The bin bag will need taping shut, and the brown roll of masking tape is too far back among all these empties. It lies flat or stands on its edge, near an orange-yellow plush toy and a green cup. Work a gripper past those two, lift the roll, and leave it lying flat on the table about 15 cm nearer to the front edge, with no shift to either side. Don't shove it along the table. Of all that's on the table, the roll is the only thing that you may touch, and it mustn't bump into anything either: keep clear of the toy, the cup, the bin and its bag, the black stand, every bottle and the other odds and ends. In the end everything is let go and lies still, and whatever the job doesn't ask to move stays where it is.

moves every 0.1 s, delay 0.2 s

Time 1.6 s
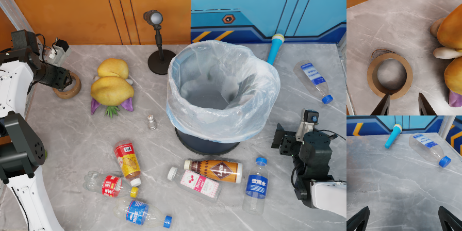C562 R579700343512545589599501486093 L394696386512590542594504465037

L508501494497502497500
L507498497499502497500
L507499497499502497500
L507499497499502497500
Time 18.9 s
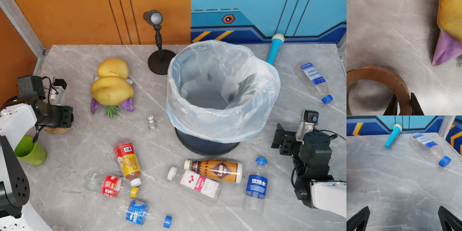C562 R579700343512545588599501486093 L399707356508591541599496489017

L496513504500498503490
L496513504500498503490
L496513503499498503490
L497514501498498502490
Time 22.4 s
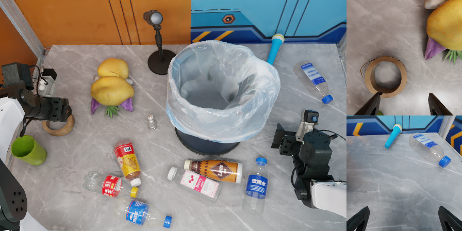C562 R579700343512545588599501486093 L398691353505591541600498491064

L500491500
L500495501
hold
hold
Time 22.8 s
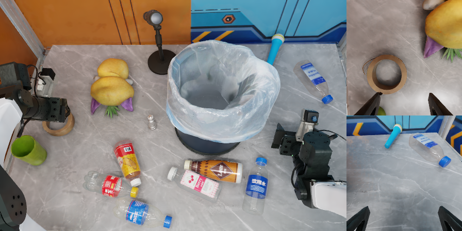C562 R579700343512545588599501486093 L398689352505591542600499491064

hold
hold
hold
hold
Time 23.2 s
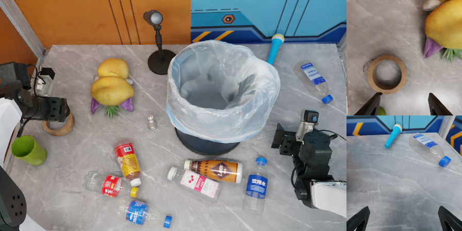C562 R579700343512545588599501486093 L398688352505591542600499491064

hold
hold
hold
hold
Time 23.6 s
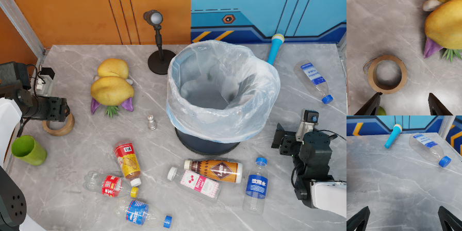C562 R579700343512545588599501486093 L398688352505590542600499491064

hold
hold
hold
hold
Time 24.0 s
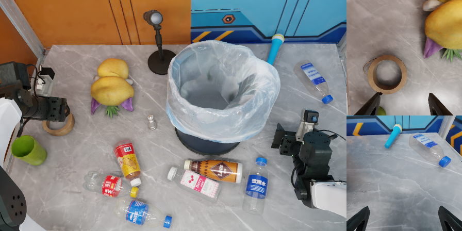C562 R579700343512545588599501486093 L398688352505590542600499491064

done
